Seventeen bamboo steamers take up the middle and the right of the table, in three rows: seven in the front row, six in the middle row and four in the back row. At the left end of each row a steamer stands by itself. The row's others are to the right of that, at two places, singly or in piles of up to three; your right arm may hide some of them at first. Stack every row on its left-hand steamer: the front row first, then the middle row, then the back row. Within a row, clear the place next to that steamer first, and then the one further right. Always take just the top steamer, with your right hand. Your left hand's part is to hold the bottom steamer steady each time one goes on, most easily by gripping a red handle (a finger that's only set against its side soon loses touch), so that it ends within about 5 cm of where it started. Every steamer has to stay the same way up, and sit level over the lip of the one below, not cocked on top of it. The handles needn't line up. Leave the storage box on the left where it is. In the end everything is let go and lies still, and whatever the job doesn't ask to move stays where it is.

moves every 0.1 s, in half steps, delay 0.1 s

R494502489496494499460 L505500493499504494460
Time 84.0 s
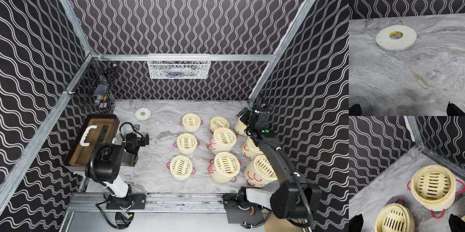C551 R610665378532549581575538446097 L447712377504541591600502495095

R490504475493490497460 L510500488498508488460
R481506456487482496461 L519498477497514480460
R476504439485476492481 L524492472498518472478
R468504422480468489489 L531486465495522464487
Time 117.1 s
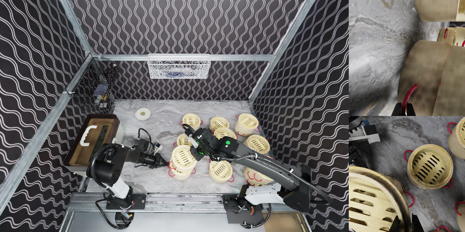C551 R524679333463583542574500567014 L493721326588548494548412499007

R473514508505494505490
R483518505503494506490
R490518504503496504490
R494516503
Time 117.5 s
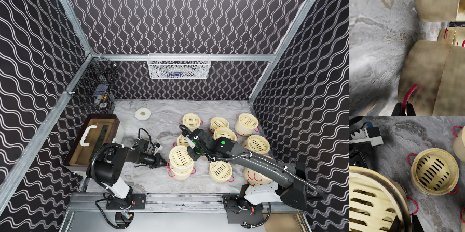C551 R522682334462583541573500568014 L493721326588548494548412499007

R493514505
R492514503
R494514503
R494512503503496504490
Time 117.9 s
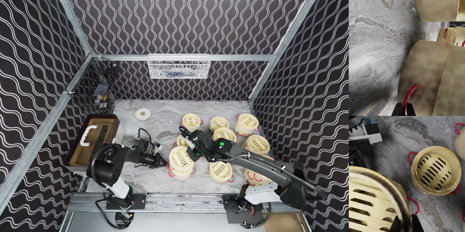C551 R522684334462583541573500568014 L493721326588548494548412499007

R495510505
R493506505
R494508503
R494506503
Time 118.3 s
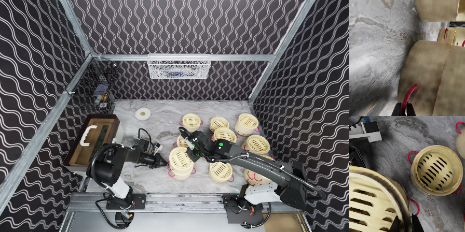C551 R522685334462583541573500568014 L493721326588548494548412499007

R496504503
R496502503
R494502503
R496502503
R496502503
R496502503
R496502503
R496502503
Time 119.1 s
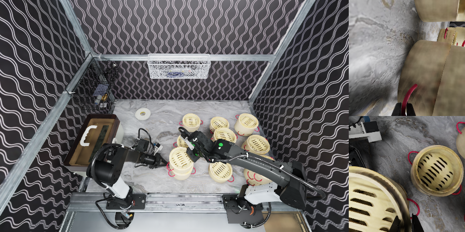C551 R521686334462583541573500568014 L493721326588548494548412499007

hold
R496496503
R498494500
R500494500
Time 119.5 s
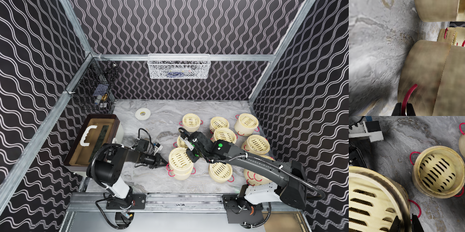C551 R521686334460582541572500570014 L493721326588548494548412499007

R502496500
R502496500
R502496500
R502496500
R502496500
R502494500
R500494500
R500494500
R500496500
R500496500
R500496500
R500496500
R502498500500500498490
R504500497
R506504497499502496490
R508506497
R510508496499502494490
R511512494497502492490
R512512496497502492490
